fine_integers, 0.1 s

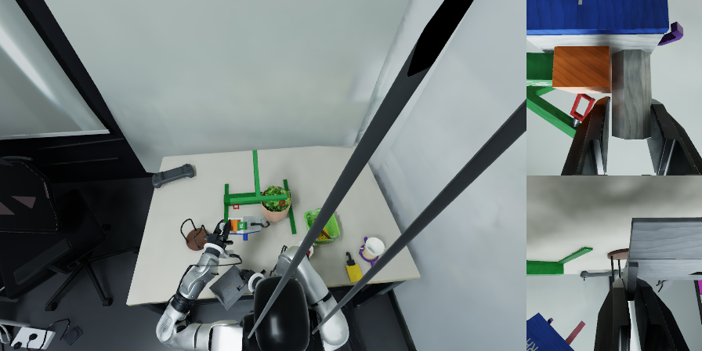R 223 117 92, 55 57 -60, -67 74 8, 5. L 344 159 261, 95 -31 -4, 27 86 -43, 24. Camera -59 41 1023, 62 -3 -78, -6 -100 -1
22341,11650,9202,-7748,21264,4935,499,34397,15912,26063,-1048,16395,-5893,2397

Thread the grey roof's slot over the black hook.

20751,11039,12172,-8577,20391,6570,0,34395,15915,26073,-1031,16401,-5880,0
